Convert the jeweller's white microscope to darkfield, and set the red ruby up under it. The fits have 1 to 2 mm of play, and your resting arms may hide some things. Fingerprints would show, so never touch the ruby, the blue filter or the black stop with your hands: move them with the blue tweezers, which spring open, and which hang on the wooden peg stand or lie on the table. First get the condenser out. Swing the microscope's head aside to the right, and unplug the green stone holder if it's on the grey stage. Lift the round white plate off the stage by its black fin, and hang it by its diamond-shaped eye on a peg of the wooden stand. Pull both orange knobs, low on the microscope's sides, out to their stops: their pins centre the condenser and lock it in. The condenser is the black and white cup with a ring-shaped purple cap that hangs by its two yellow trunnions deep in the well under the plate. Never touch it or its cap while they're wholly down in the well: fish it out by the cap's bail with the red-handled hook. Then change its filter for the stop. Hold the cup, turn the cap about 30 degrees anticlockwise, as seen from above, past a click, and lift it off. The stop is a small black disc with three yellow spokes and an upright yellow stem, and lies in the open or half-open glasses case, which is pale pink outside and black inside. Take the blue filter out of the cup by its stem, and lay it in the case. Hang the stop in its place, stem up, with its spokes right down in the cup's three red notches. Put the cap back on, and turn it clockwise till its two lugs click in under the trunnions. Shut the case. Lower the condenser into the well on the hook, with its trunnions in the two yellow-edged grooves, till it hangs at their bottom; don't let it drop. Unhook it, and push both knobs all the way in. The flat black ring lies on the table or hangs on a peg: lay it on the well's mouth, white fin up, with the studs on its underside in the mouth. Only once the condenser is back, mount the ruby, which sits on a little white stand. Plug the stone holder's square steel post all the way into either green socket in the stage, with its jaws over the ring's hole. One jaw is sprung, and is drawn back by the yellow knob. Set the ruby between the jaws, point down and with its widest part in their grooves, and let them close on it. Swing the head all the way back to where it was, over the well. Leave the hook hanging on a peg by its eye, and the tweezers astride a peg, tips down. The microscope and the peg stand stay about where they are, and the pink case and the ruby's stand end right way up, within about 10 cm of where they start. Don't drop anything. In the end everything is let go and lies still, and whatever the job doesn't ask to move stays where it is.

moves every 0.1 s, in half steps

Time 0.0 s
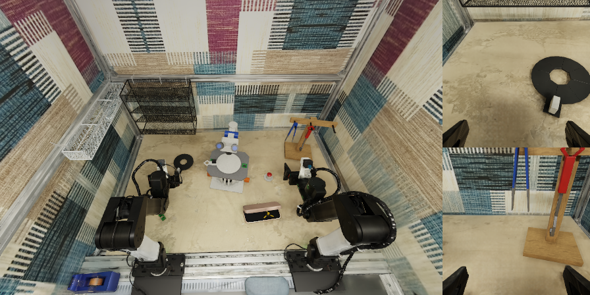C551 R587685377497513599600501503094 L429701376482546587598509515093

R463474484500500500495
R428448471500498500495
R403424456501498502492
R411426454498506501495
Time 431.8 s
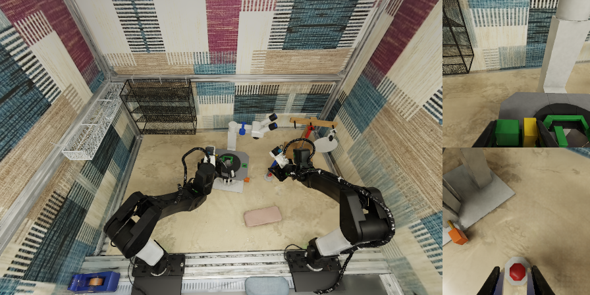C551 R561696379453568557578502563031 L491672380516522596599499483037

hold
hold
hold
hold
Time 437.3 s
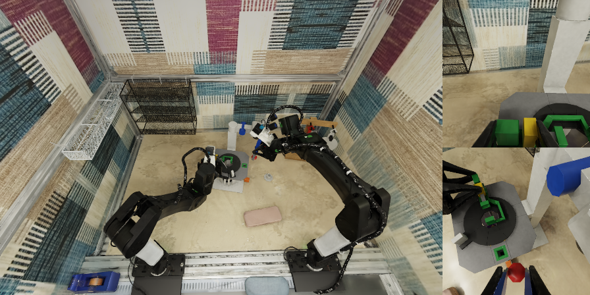C551 R534657377437569537550500587026 L491672380516522596599499483037

R440462491496478502500
R434468488496476502500
R431474487495474503500
R417486489496468502500
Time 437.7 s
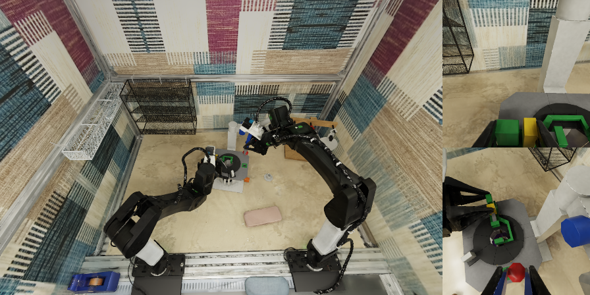C551 R523652379433568530540499591026 L491672380516522596599499483037

R414500484496466502500
R438508477494472501500
R451508477496476502500
R457502481497480504500
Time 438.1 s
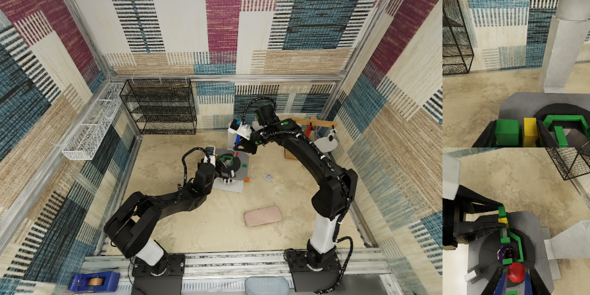C551 R514656379431569520529501596026 L491672380516522596599499483037

R457498481500480504500
R460496482500482504500
R469500482497484504500
R474498484497486504500
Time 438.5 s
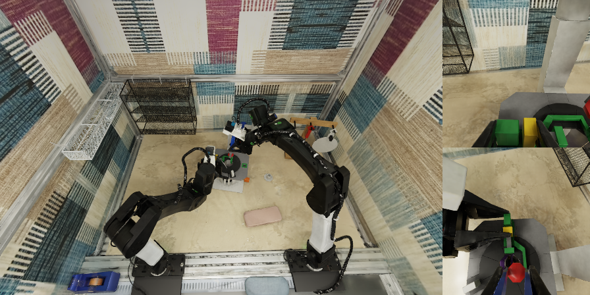C551 R509657379429569516523500597026 L491672380516522596599499483037

R476500483497488504500
R480498481497488504500
R484500481499490503500
R488502484500492504500
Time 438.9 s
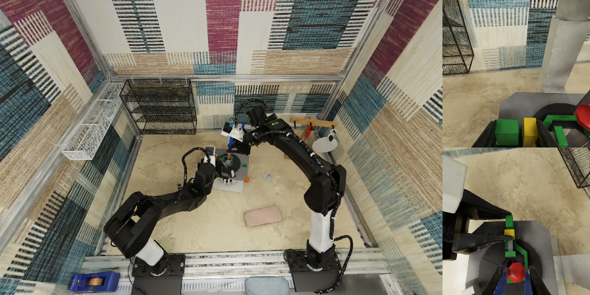C551 R507659379429569514521501598026 L491672380516522596599499483037

R490502485500494504500
R489504483497494504500
R491498482497494504500
R489492483500494504500
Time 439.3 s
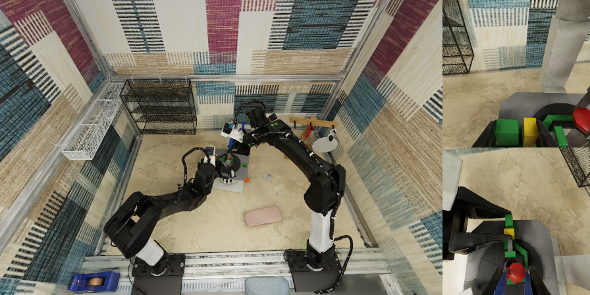C551 R507660379429569514521501598026 L491672380516522596599499483037

R489492483500494504500
R491492482500494504500
R491494482497494504500
R494492483499494503500
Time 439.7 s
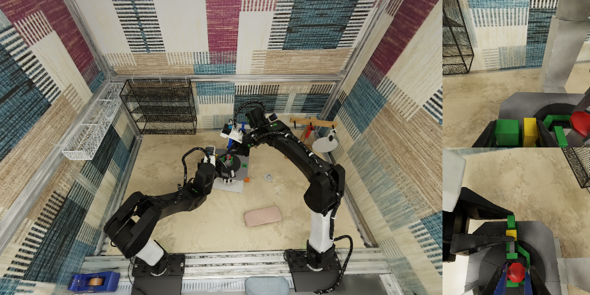C551 R506661378429569513519501598026 L491672380516522596599499483037

R497488488
R500490491
R502490495
R503492496
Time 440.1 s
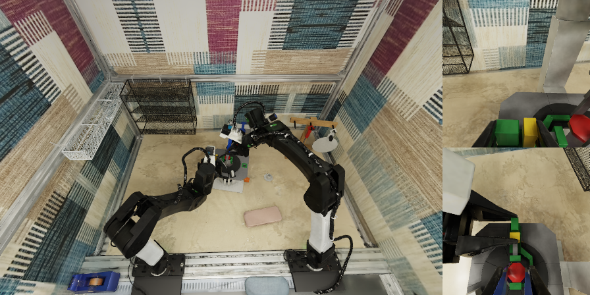C551 R505660377428568512517502598026 L491672380516522596599499483037

R503492496
R503492496
R503492496
R504492498
R502494499
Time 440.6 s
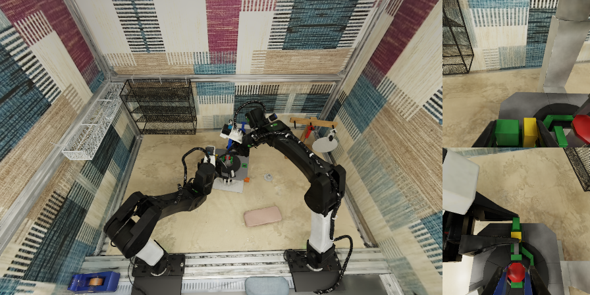C551 R506660377428568512517502598026 L491672380516522596599499483037

hold
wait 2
R501502502501500502500
R501502502502500504500
R501506502501500506500
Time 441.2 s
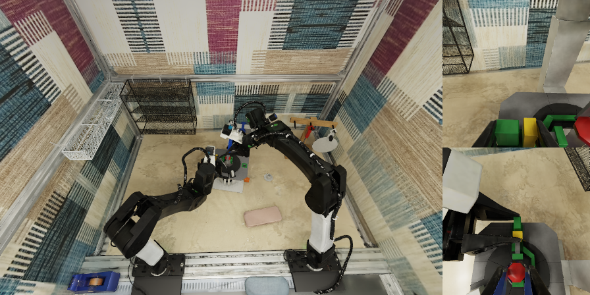C551 R506660376428568511517502599026 L491672380516522596599499483037

R502504504502500508500
R501504506502500508500
R499502507503500510500
R500502509503500510500
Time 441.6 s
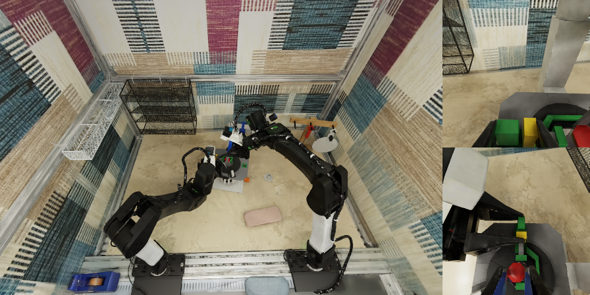C551 R505661375426566510516503599026 L491672380516522596599499483037

R503502510503500510500
R503498512504502507500
R503496510503502505500
R503494510
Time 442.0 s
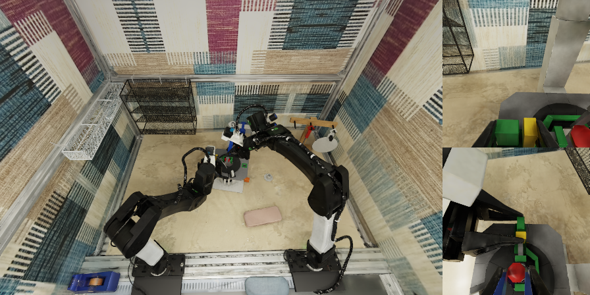C551 R506662375424564510515502599026 L491672380516522596599499483037

R502496508
R502498508
R504498507
R502500504
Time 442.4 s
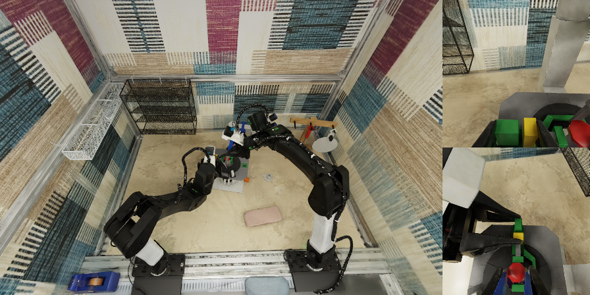C551 R506661376423563511516501599026 L491672380516522596599499483037

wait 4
R500502500
hold
R501504502
R503504501
R503506501
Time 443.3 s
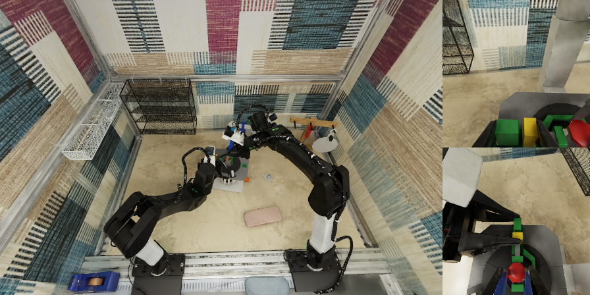C551 R506662376423563511516502599026 L491672380516522596599499483037

R503506501
R503502501
R501500502
hold
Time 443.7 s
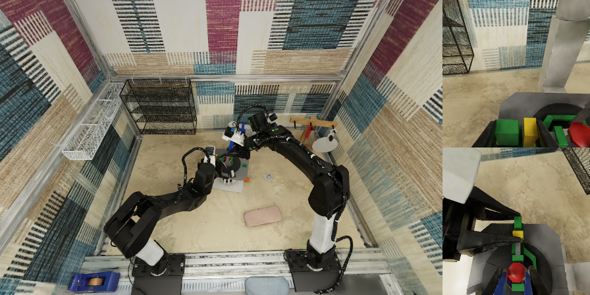C551 R506662377423563511516502599026 L491672380516522596599499483037

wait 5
R500502500
R498504501
R498506501
R500508500
R500510500
R501510502
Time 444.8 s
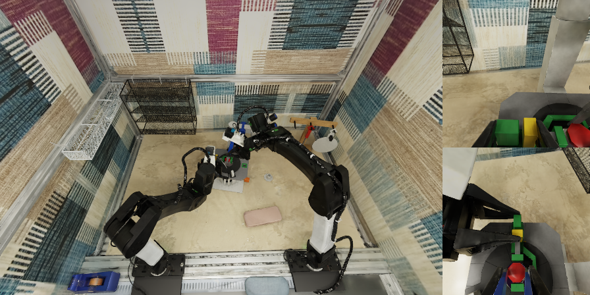C551 R506664377424563511516502599026 L491672380516522596599499483037

R499506503
R499506503
R498506501
R500504500
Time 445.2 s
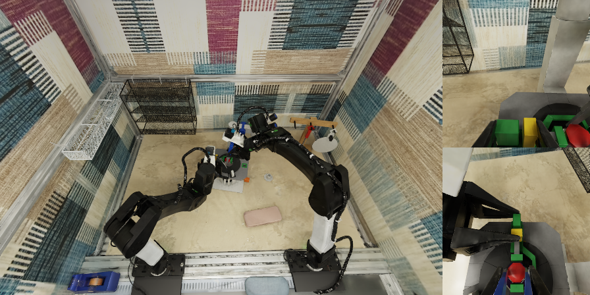C551 R506664377423563511516502599026 L491672380516522596599499483037

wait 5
R503500501
R504502500
R506502499
R506502499
R504502498
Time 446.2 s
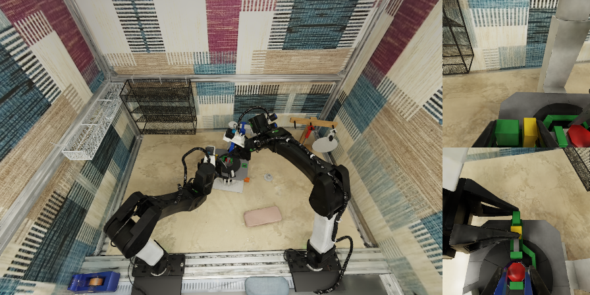C551 R507665377423563511517502599026 L491672380516522596599499483037

hold
hold
hold
hold
hold
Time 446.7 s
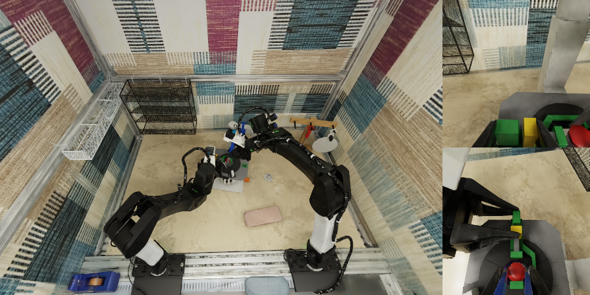C551 R507665377423563512516502599026 L491672380516522596599499483037

hold
R502500499 L500500500500500500514
L502500499500500500506
L500500500500500500506
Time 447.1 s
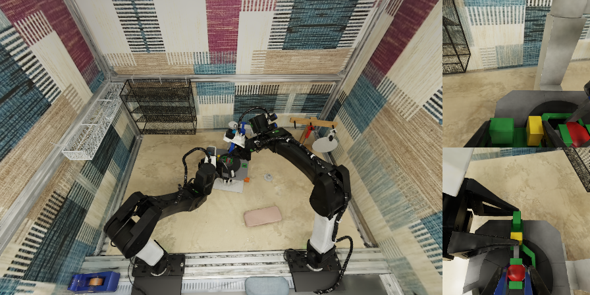C551 R507665377423563511516502599026 L493673380518523596598499482046

R504502500 L495496503
L495496503502498499507
L498496501502498499506
L498496501
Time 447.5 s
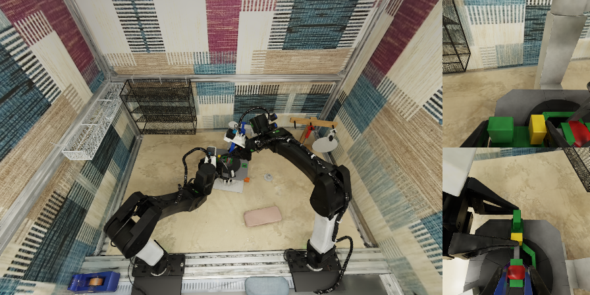C551 R507665376423563511516502599026 L493673380518523595598499481052

L497494504
L497494504
L497494504
L497494504502498499505
L499494503502498499505
L499494503
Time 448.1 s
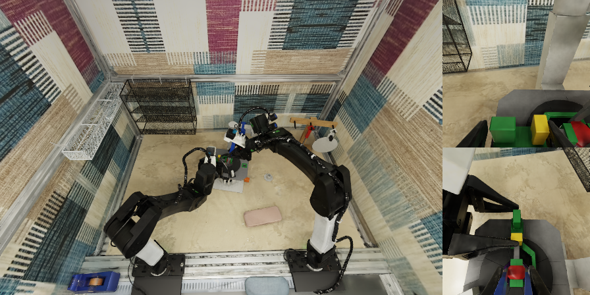C551 R508665376423563511516502599026 L492673380517523596598500482057

L501494502
L501494502
L501494502
L501494502502500499505
L501494502502500499505
L503494501
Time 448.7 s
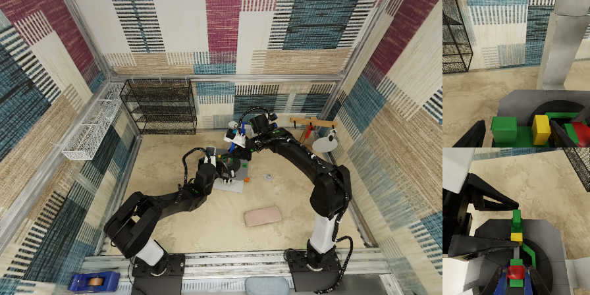C551 R508665376423563511516502599026 L492673380517523596599500483061

L503494501
L503494501
L503496501
L503494501502502499507
L503494501502502499507
L503494501
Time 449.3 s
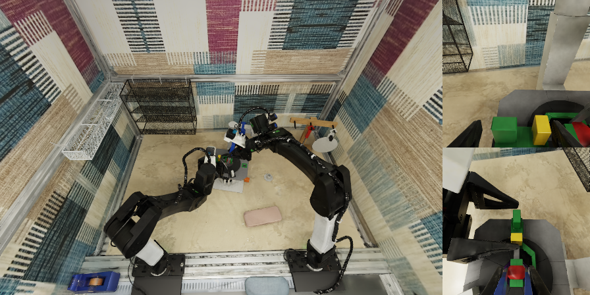C551 R508665376423563511516502599026 L492673380517523596599500483068

L503496501
L503496501
hold
hold
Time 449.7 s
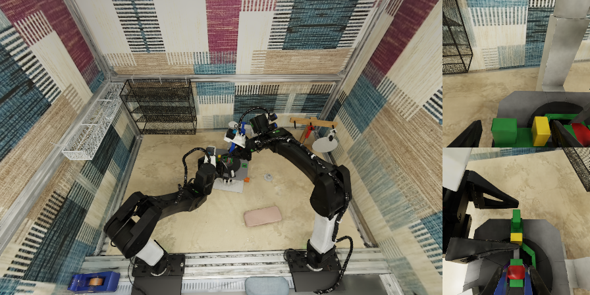C551 R508665377423563511516502599026 L492673380517522596599499483068

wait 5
R498500501500500500504
R498498501
hold
hold
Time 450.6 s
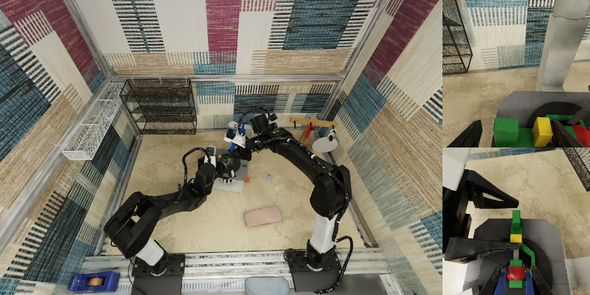C551 R508665377423563511516502599029 L492673380517522596598499483068

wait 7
R499496503
R499498503
hold
hold
hold
hold
hold
hold
R498496501 L500500500500500500511
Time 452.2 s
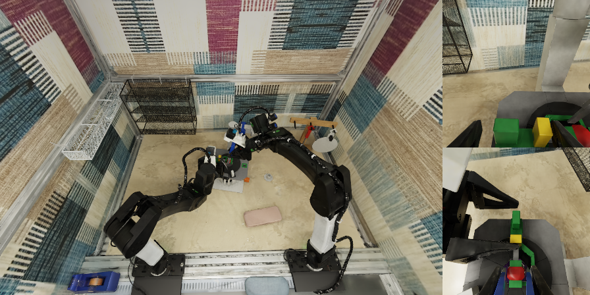C551 R508664377423563512516501599029 L492672380517522596598499483070

R498490501 L502500499500500500511
R500486500 L502500499500500500505
R502490499
R503490496 L499498489
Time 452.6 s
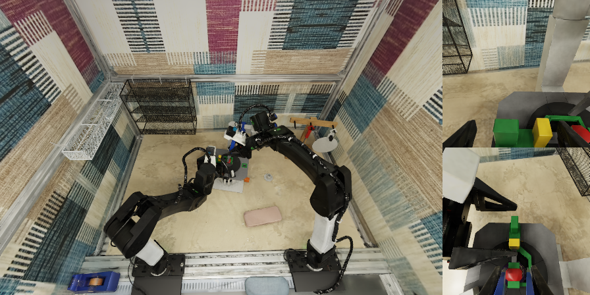C551 R507661377423562513516500599029 L492672380517522596598499483078

R503486496 L498496477
R513482496496506497500 L493494463
R525484492495510498500 L489492450
R554490487494522496500 L480498441496502502500
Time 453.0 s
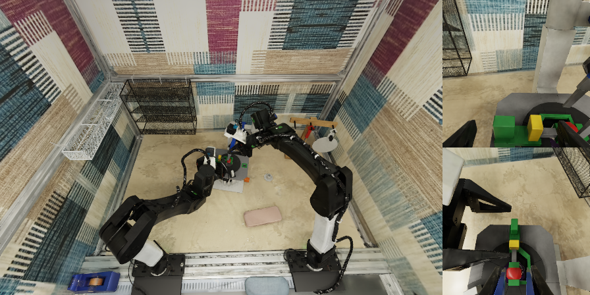C551 R509658377423562514518501598029 L492669376519520596598498481078

R580482481494532496500 L473508440495502503500
R572480483496528497500 L474516455494502505500
R572474487500530500500 L466522459494508505500
R574484488497534499500 L457526458492516506500
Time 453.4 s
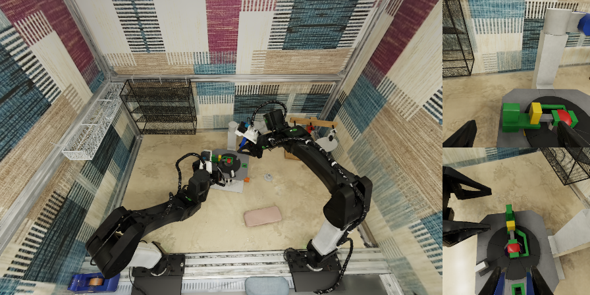C551 R520654374426563523531502595029 L489667370521518596598498479078

R579498488494536496500 L454526456493520508500
R584492490495538498500 L448520457495528507500
R586488489496540497500 L449524454495538507500
R582492489496538497500 L453530454491540509500
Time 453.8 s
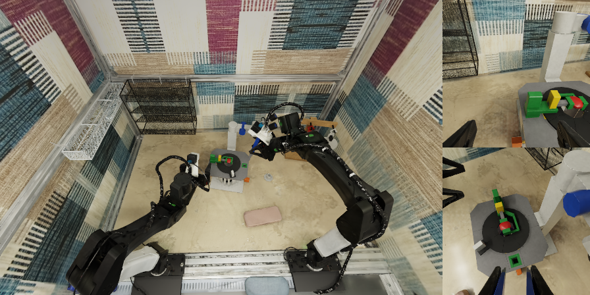C551 R533651372432565535548503588029 L476665366529517594596498471078

R583492488496538497500 L457532448491546509500
R586496485494538496500 L462534441491554509500
R571504486492532497500 L473540444488548508500
R566508490492532497500 L503542452487540506500
